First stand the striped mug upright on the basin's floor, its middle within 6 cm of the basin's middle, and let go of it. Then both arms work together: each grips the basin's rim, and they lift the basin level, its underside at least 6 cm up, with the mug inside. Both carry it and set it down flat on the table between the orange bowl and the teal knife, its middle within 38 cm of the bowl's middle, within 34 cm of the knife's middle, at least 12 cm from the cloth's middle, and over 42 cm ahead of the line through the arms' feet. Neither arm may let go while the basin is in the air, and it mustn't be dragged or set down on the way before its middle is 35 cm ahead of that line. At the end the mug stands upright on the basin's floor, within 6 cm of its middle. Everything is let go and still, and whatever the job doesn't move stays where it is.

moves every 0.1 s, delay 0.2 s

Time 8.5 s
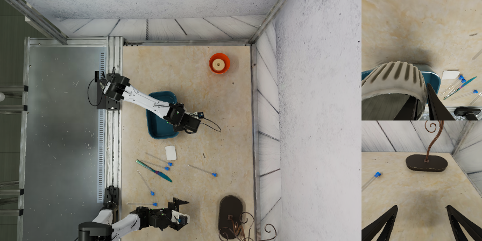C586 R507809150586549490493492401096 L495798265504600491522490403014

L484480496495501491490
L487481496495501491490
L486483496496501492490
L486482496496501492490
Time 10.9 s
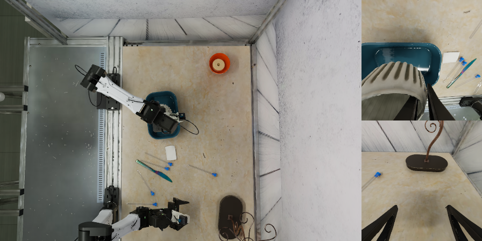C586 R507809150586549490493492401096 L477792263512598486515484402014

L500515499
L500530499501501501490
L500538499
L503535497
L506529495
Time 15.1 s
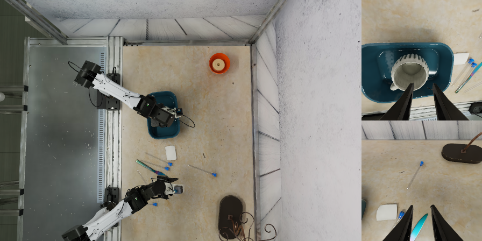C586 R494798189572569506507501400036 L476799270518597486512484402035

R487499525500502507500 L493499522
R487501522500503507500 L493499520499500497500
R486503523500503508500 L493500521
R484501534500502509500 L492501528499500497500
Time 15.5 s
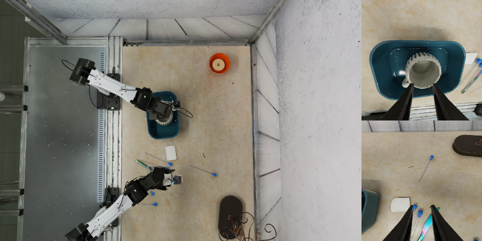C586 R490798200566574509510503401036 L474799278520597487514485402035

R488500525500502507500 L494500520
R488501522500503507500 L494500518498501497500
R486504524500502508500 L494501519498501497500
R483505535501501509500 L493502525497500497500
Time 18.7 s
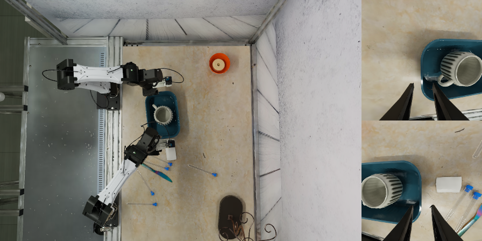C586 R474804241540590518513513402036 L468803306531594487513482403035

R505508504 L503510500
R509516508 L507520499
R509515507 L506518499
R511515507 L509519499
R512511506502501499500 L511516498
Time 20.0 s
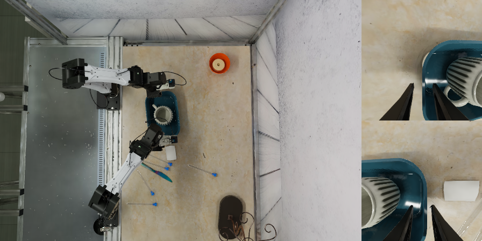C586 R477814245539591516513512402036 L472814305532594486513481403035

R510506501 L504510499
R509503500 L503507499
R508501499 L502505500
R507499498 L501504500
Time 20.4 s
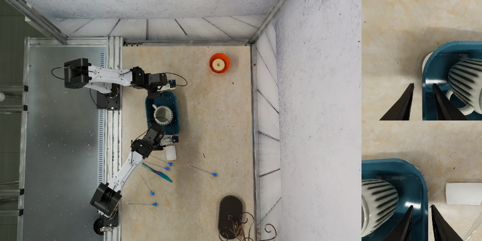C586 R478817245539591516512512402036 L473816305532593486513481403035

R507500498 L500504500
R507500498 L499505500
R505500498 L499504500
R503501499 L500502501
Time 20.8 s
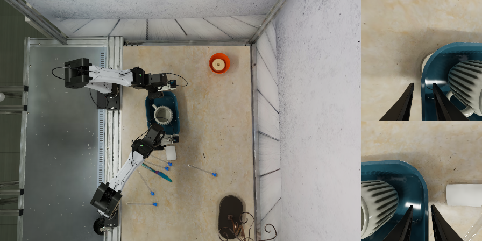C586 R479817246540590517512513402036 L473817305533593486513481403035

R500501500
hold
R498502499
R498502499
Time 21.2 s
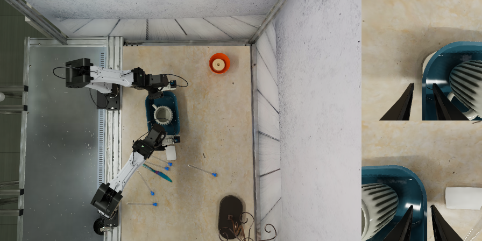C586 R480817245541590517513513402036 L473817305532594487514482403035

R498502499
R498502499
R498502499
R498502499
R499501499
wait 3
R499500498500500501464 L500500500500500500465
R500500497500500501464 L500500500500500500465
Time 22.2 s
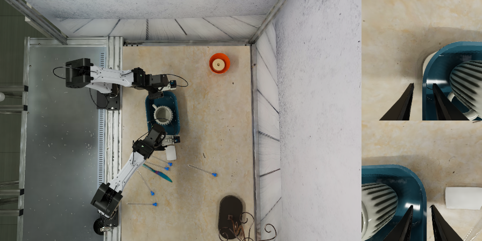C586 R480817245540590517513513402036 L473817305532594487514482403035

R500500497500500500484 L500500500500500500484
hold
hold
hold
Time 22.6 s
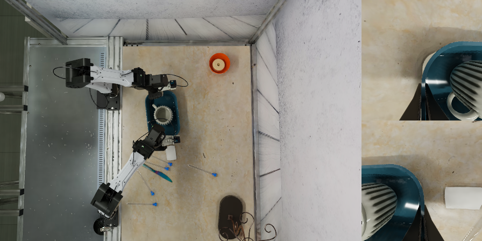C586 R480817245540590517513513402004 L473817305532594488514483403004

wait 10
R500488499 L500488500
R500477500 L500477500
R501454500 L501455500
R503432499 L503434499
R519423493500501496496 L519425493500500496497
R532424485500501496496 L531429487499500496497
R539448480 L538453481498500497497
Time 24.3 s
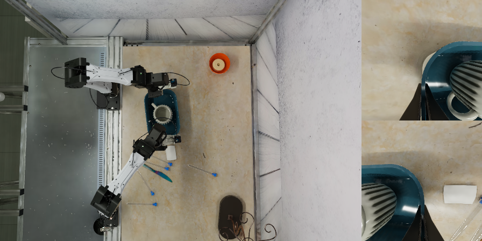C586 R481808246537591517513514402004 L473808306528595489515484402004

R539469479 L541475479
R539486482 L539490481
R528492491 L527494489
R532489492 L531490490
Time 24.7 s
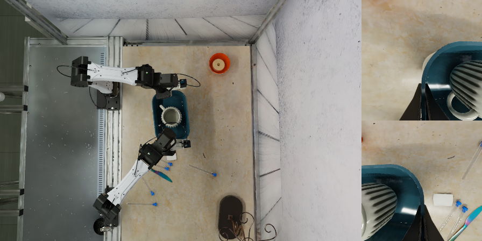C586 R493794240539591516512513402004 L486794300530594487514483402004

R537486491501499496496 L536487490501499496497
R546484488501499496496 L546485487501499496497
R536486491501499496496 L536487490501499496497
R534491491501499496496 L534493490501499496497
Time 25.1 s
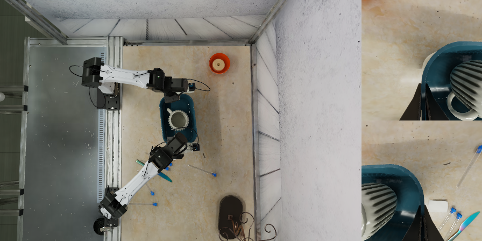C586 R502795236537592516511513401004 L495795296528595487514482403004

R534496491501499496496 L533497490501499496497
R542499489501499496496 L542500488501499496497
R535496492501499496496 L534498491501499496497
R528504495501499495496 L527507493501499495497
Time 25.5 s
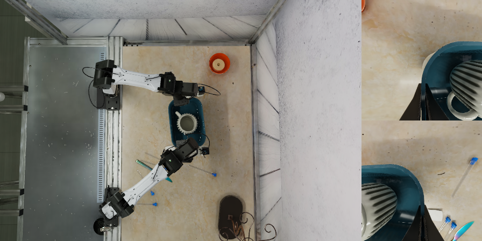C586 R512796232536592516511513401004 L506797292527595486514482403004

R522513497502499495496 L521515495501499495497
R522520497502499495496 L522522496502499495497
R520518499502499495496 L519521497501499495497
R516518501502499495496 L514520499501499496497
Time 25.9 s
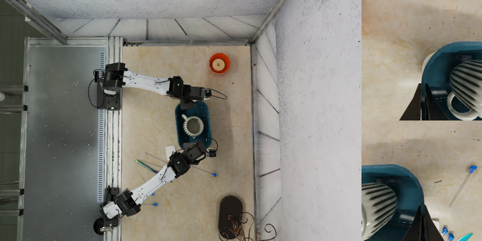C586 R519802229536592516511513401004 L512802289527595486514482403004

R512512503502499495496 L511515501501499495497
R511509503502500494496 L511512502501499494497
R511508503501500494496 L510511502501499494497
R511506503501500494496 L511509502501499495497
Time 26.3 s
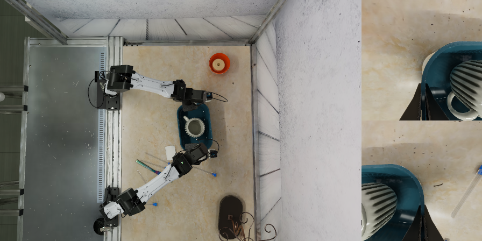C586 R521811228535592517512513402004 L514811289526596487515482403004

R511501503501500495496 L511504502501499495497
R511500503501500495496 L511503502501500495497
R509499503501500495496 L509503502501499495497
R508501503501500495496 L508504502501499495497
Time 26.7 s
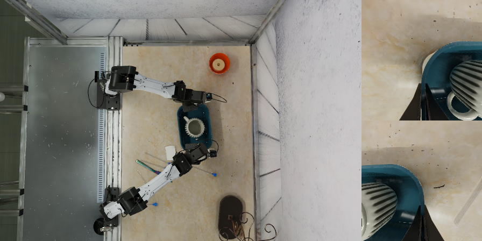C586 R521815228536592517512513402004 L514815288527595487515482403004

R508502503501500495496 L508505502501500495497
R508501503501500495496 L508503502501500496497
R507500502501500497496 L507503502501500497497
R505499502 L505502502
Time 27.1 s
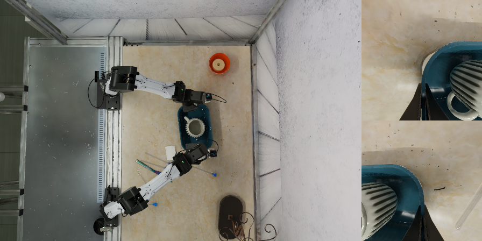C586 R522817229537591517512513402004 L515817289529595487515482403004

R504499502 L504502502
R504499502 L504502502
R504499502 L504502502
R503499502 L503502502
R502499502 L502502502
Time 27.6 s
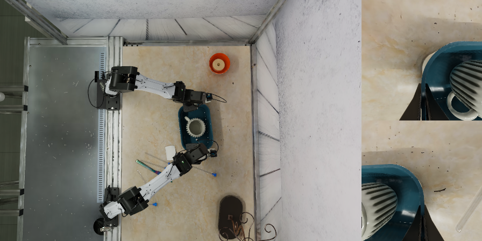C586 R523817229538591517512514402004 L516817289530595487514482403004

R502499502 L501501502
R501499502 L501501502
R501499501
hold
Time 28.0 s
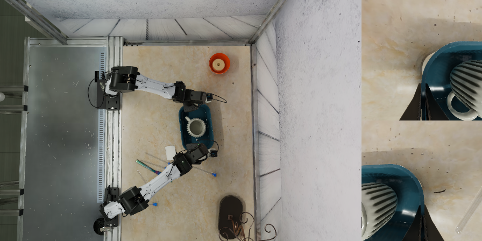C586 R523817229539590517513513402004 L516817289531594487514482403004

hold
R500499501500501500532 L499501500501500500533
R500499501500500500532 L499501500501500500533
R500498500500501500523 L499501501501500500523
L497501502
L496502502
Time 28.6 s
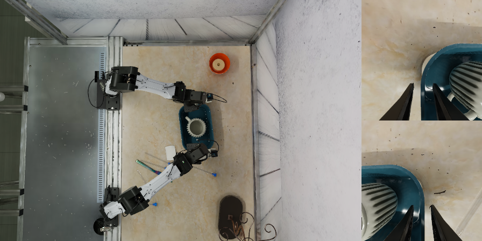C586 R524817229539590518513514402035 L517817289532594487514482403035

L496501501
R496490497 L493492502
R492481495 L491482503
R486467492 L486466504
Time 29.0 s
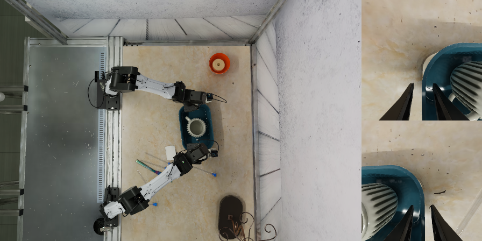C586 R524817229539590517512514402035 L517818289532594488514482403035

R482451490 L483451505
R478438489501500497500 L483437505
R475436488501500497500 L483432506499500497500
R479457491 L489449505
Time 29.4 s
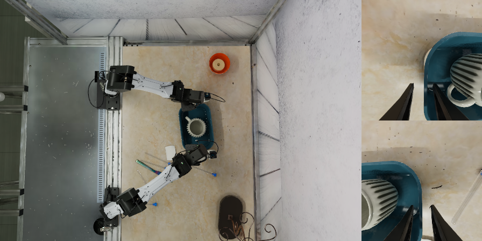C586 R521811227538591517512513402035 L512813290528595488515484402035

R483479493 L492468504
R488496496 L494484503
R490499496 L497488503
R492498498 L500487502
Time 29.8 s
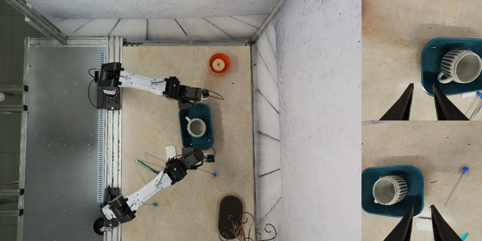C586 R518798225541589518512515402035 L509801290530595488514483402035

R493497498 L501486502
R494496499 L502486501499500497500
R497494499 L503487500499500497500
R499492499 L502490500499500497500
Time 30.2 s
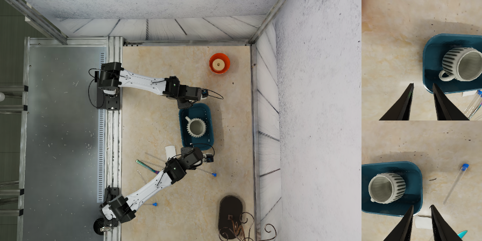C586 R516800225539591517512513402035 L508801291528595489515484402035

R501493500 L501495500
R501497500
L500502499
L500503499
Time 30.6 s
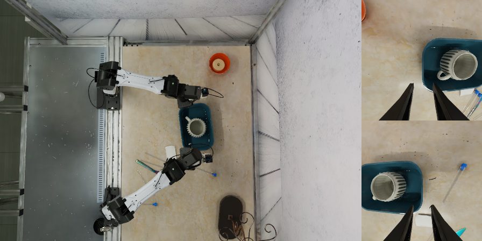C586 R515797224540590517512513402035 L509797291531594488515483403035

L500503499
L500503499
L500503499
L500503499
L500503499
L499503500
L499503500
L499503500
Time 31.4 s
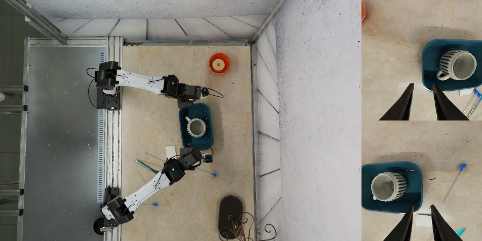C586 R515797224540590517512513402035 L509797291532594488514482403035

hold
hold
hold
hold
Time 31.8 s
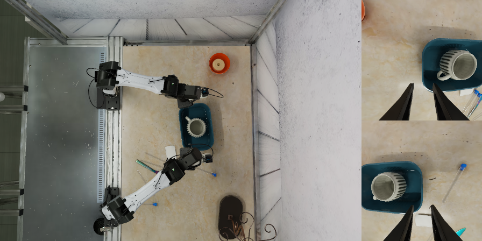C586 R515797224540590517512513402035 L509798291532594488514482403035

hold
hold
hold
hold
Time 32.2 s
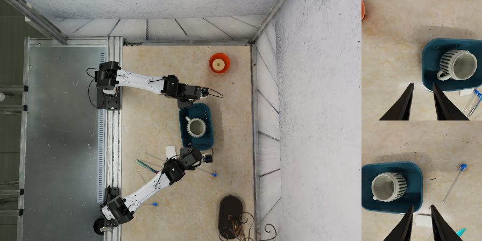C586 R515797224540590517512513402035 L509798291532594488514482403035

hold
hold
hold
hold
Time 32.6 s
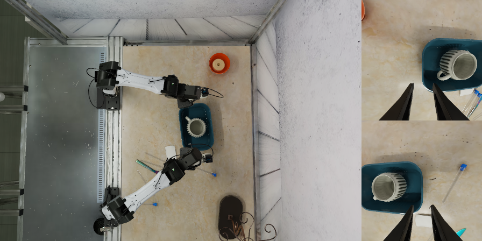C586 R515797224540590517512513402035 L509798291532594488514482403035

hold
hold
hold
hold
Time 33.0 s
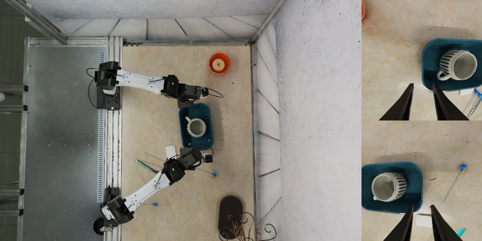C586 R515797224540590517512513402035 L509798291532594488514482403035

done
